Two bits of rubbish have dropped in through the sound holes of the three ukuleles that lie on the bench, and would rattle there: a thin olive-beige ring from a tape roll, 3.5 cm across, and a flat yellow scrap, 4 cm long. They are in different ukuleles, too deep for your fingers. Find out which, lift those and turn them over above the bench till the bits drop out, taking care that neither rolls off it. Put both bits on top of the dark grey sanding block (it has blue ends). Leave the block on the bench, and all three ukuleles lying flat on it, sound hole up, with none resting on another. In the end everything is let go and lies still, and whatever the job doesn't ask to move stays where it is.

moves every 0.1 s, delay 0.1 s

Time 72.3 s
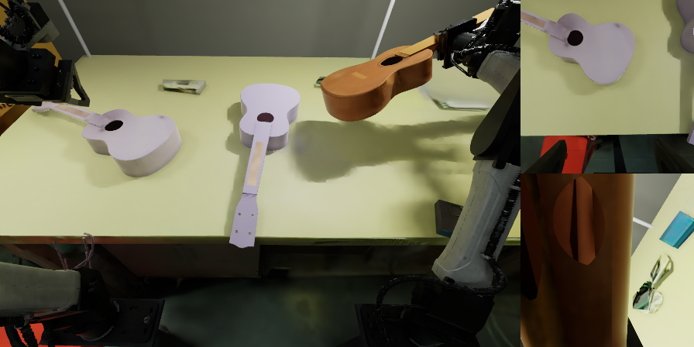C550 R622569436494516599542590488020 L414566345501587550600500498080

R441377474519499464490
R437384472518499464490
R433397468515500465490
R432406466513500465490
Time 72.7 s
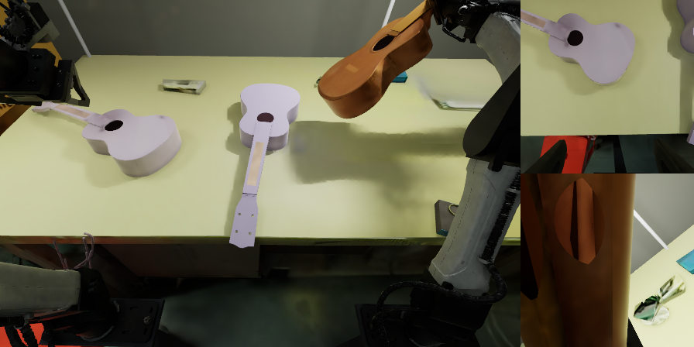C550 R605546434498511599570571494020 L414566345501587550600500498080

R430417463510499466490
R431424461509499466490
R436437458506500466490
R441447457504502466490
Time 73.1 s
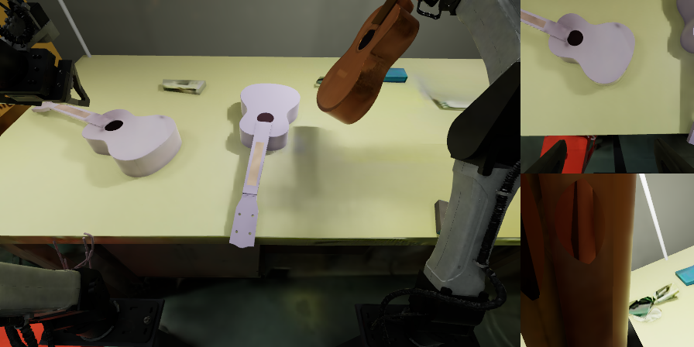C550 R579535428499517599591540494020 L414566345501587550600500498080

R444460457501501465490
R446469459498500465490
R449492466494498463490
R452512474489497462490
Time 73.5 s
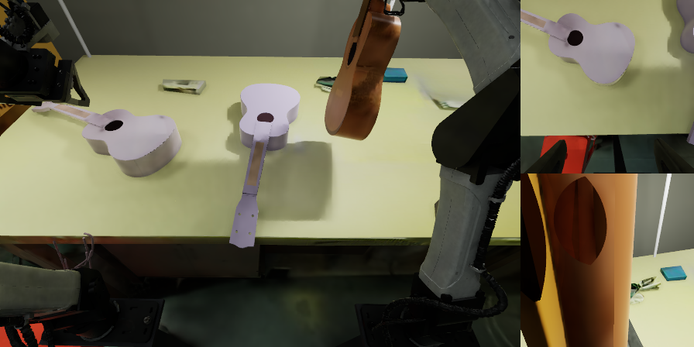C550 R561538421504528596599510493020 L414566345501587550600500498080

R459534477485496461490
R465551478480497459490
R470562482479497459490
R474568485478498459490
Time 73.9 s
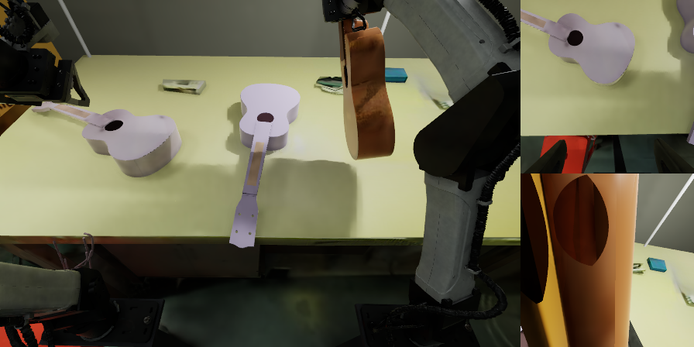C550 R545550412512544589596473500020 L414566345501587550600500498080

R479576490479498459490
R482582492479499458490
R487583492481501457490
R490576493485503456490
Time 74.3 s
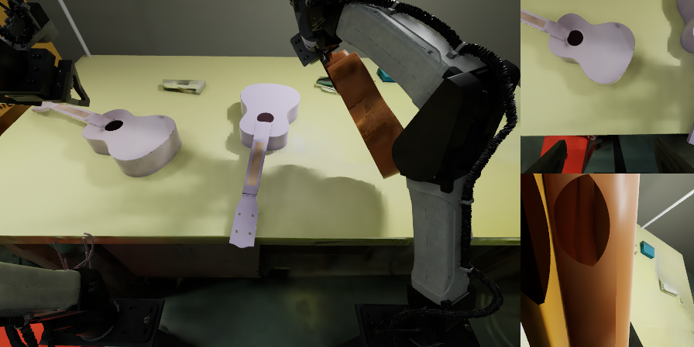C550 R537572407529555578580441511020 L414566345501587550600500498080

R494558494493508456490
R498540497502511456490
R502517498511514462490
R505500497517515467490
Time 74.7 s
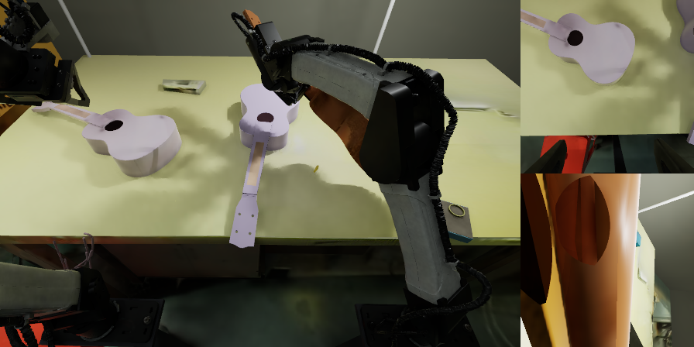C550 R532592405553546571553417514020 L414566345501587550600500498080

R506490497517514474490
R506487496515512478490
R504492497508508483490
R502499496503505487490
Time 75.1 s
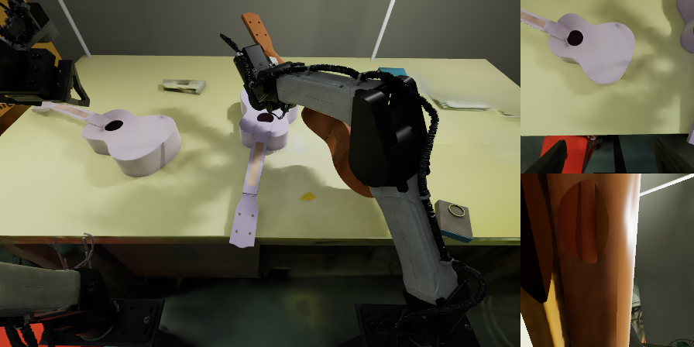C550 R533591405568522570536407494020 L414566345501587550600500498080

R500500497499503490490
R499503497498502492490
R499505497496501492490
R498506497496500492490
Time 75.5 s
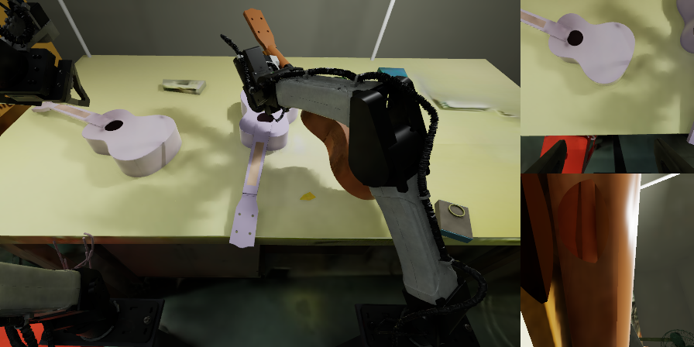C550 R534589405571516568532406488020 L414566345501587550600500498080

R498506497495500493490
R498507497495500492490
R498506497495500493490
R498506497495500493490
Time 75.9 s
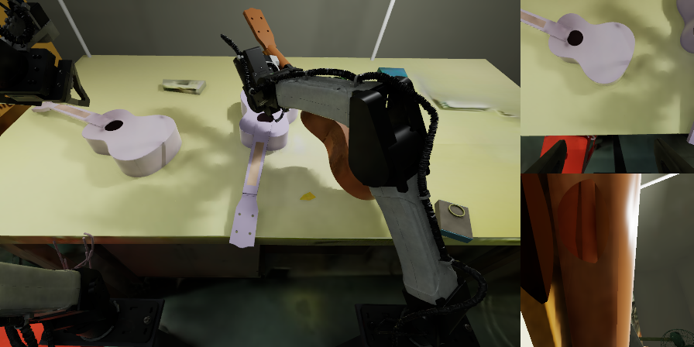C550 R534589405571515569532406488020 L414566345501587550600500498080

R498506496495500493490
R498506496495500493490
R498506496495500493490
R509491505500498500490
R520476514505496508490
R533459527512494519490
R543435536518492530490
R549413539525490537490
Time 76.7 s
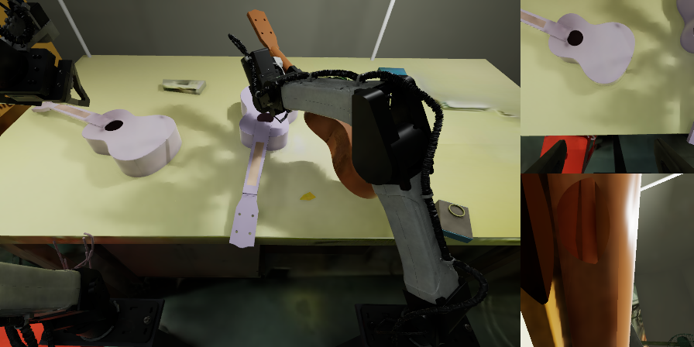C550 R539591409569519570538409487020 L414566345501587550600500498080

R546402538529488540490
R538396534533485541490
R533396529535482540490
R532398523536480539490
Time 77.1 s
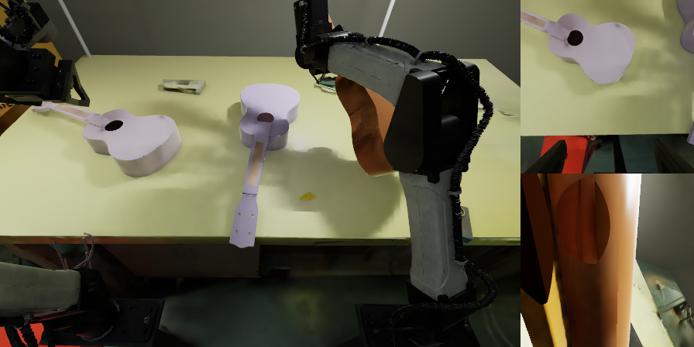C550 R558571422560525576567432470020 L414566345501587550600500498080

R533396519538479539490
R534395515541479540490
R534391511543478540490
R532395506543476541490
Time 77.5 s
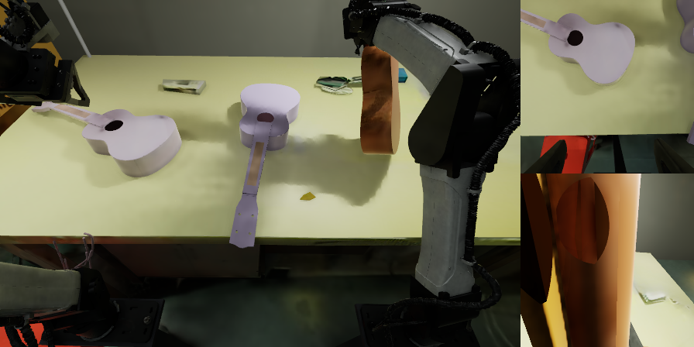C550 R577556430544523587589472463020 L414566345501587550600500498080

R531395503544475542490
R531418506539475544490
R531438510535476545490
R530454510531475546490
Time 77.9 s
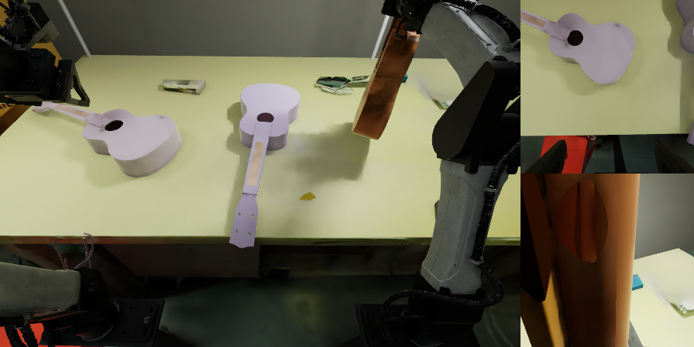C550 R594548433531518593594511467020 L414566345501587550600500498080

R529466510528473547490
R528485510523473547490
R528500510518474547490
R526518507512475547490
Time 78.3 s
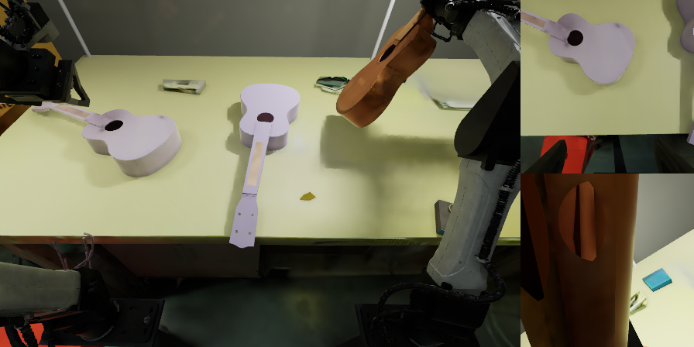C550 R612550435516515598581554479020 L414566345501587550600500498080

R523532505507476546490
R519546501503477545490
R516553497500478544490
R513555491499480544490
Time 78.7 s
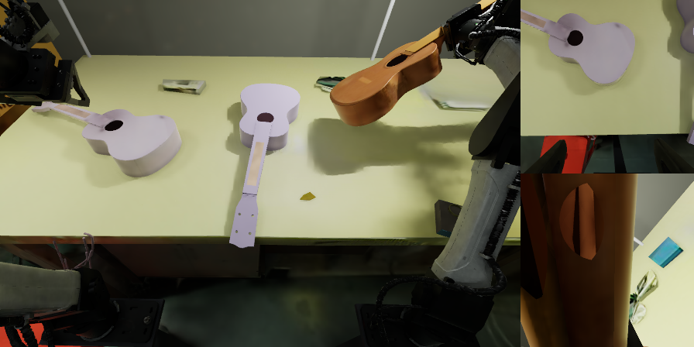C550 R628569435501521598553583482020 L414566345501587550600500498080

R512554487498481543490
R510549481498483542490
R508546478497484541490
R502543479498485536490
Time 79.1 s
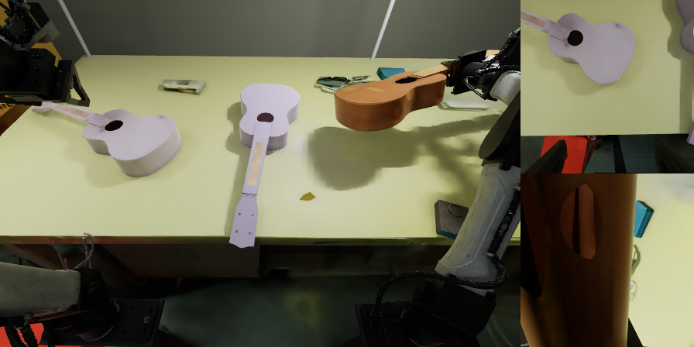C550 R638594429487529595519595473020 L414566345501587550600500498080

R497541482500485532490
R488535489503487523490
R484531494505488516490
R480523500508489509490
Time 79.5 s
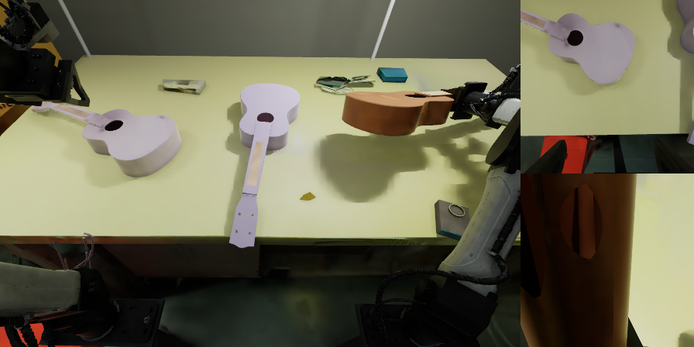C550 R643612423478531592497594467020 L414566345501587550600500498080

R480516505510491504490
R480511504509491503490
R480509503508491504490
R482515502507491504490
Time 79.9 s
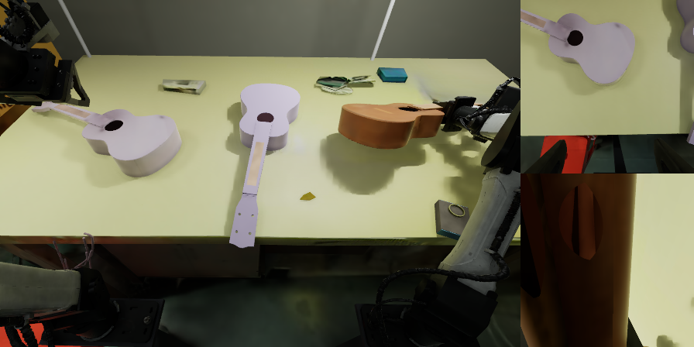C550 R642621424477530593497595468020 L414566345501587550600500498080

R485521500506492503490
R486526498504492503521
R485528497503493503521
R487512498501493502540
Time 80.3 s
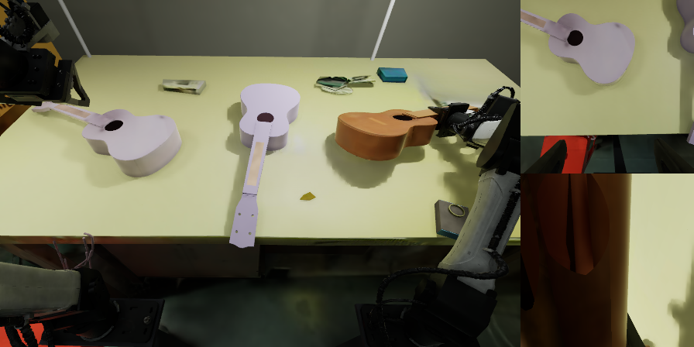C550 R642627424477529593499595470030 L414566345501587550600500498080

R489495501501493497527
R490489502499493495529
R490487502497493494516
R493486494498493497508
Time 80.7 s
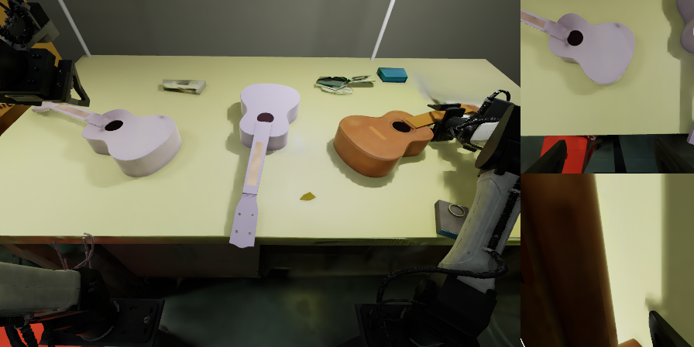C550 R641630424477533591501594466075 L414566345501587550600500498080

R494490484499493500500
R502485472500493502500
R507480462501493503500
R515473454502494504500
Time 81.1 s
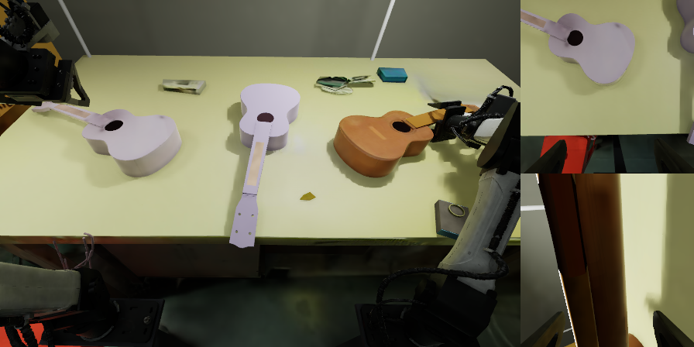C550 R641630421476538590504592462079 L414566345501587550600500498080

R518465451504494503500
R516444457507492500500
R512426465510491498500
R504409474511490496500
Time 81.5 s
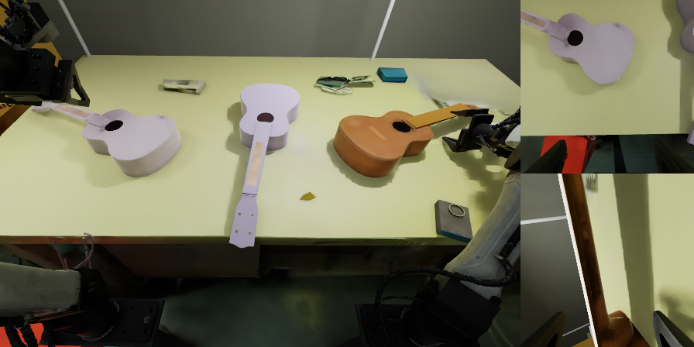C550 R652626406479540589501591459079 L414566345501587550600500498080

R499400479511489496500
R495399486511489496500
R492403488510490497500
R488431490508491499500
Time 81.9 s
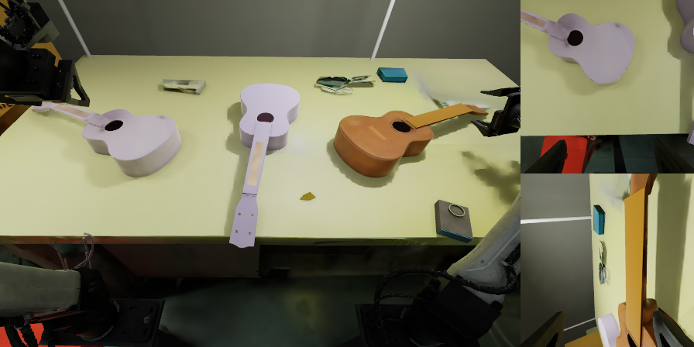C550 R657603402480537591507593463079 L414566345501587550600500498080

R486456491506491501500
R486474492505492503500
R487479494505492503500
R489476495507492502500
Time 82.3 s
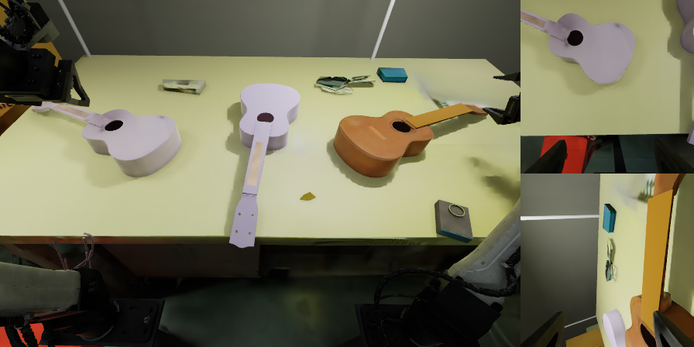C550 R657595401480538590509593463079 L414566345501587550600500498080

R490475496507492501500
R490474496508492500500
R491474497508493500500
R491473497508493500500
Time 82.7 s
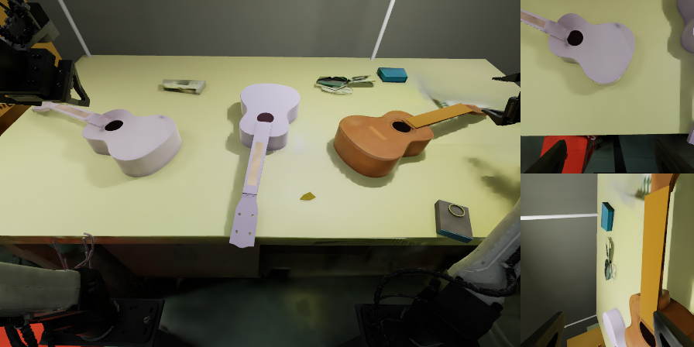C550 R657596400479538590508592462079 L414566345501587550600500498080

R491473497508493500500
R491473497508493500500
R491473497508493500500
R491473497508493500500
R491474497508493500500
R493476498507494500500
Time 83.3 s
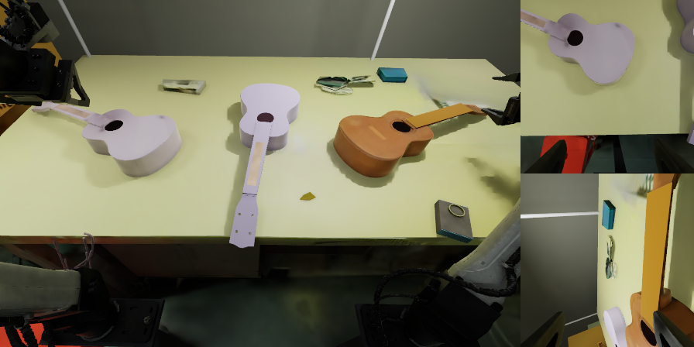C550 R656595400477537590508593464079 L414566345501587550600500498080

R494478499506495499500
R495482500505496499500
R494486499504496499500
R495488499504497500500
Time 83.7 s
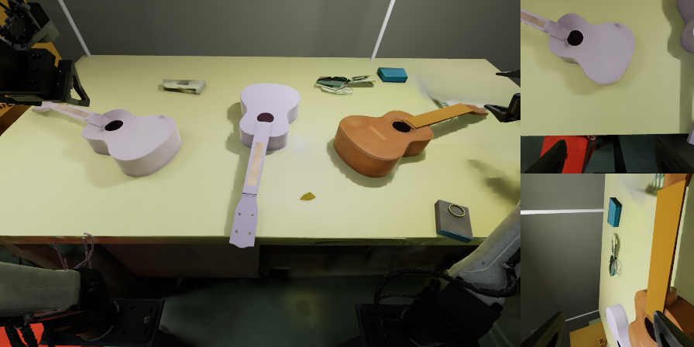C550 R656592400475535590509594466079 L414566345501587550600500498080

R495489499504497500500
R495489499504497500500
R495489499504497500500
R495489499504497500500
R495489499503497500500
R496491499503498499500
R498494500
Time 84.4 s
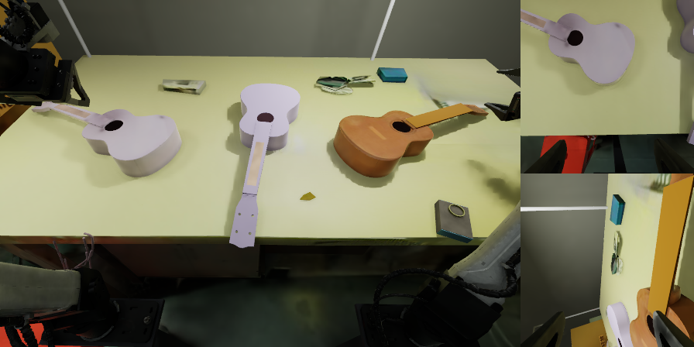C550 R655590400474533591509594468079 L414566345501587550600500498080

R499497500
hold
hold
hold
R477504508498496504471
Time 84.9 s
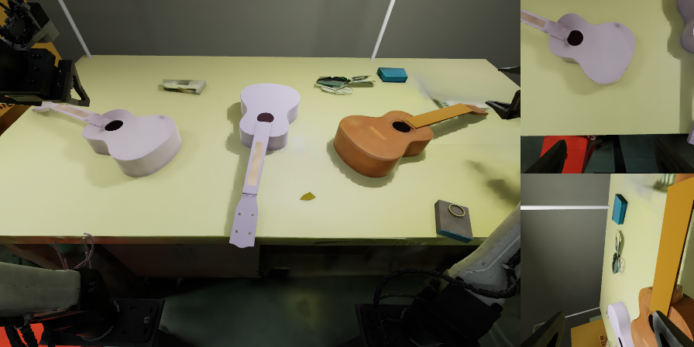C550 R655589399474533591510594469079 L414566345501587550600500498080

R455508515495494508471
R433511521489494510484
R415512528485494510500
R411513526481496509500
